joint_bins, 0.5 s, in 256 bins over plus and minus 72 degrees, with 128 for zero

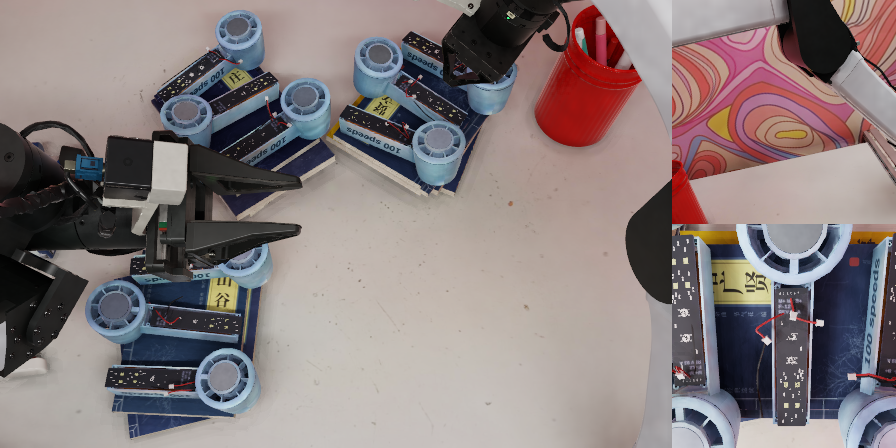R joints 16 126 129 -78 -12 -38, 452 -149 170, 18 26 -95, 82 -58 0, 29. L joints -27 73 35 49 64 4, 217 29 297, -2 -100 9, -97 0 -25, 31. Camera -2 -3 711, 44 -2 -90, -2 -100 1

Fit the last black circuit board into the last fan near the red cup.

128 128 128 128 128 128 80 128 128 128 128 128 128 86
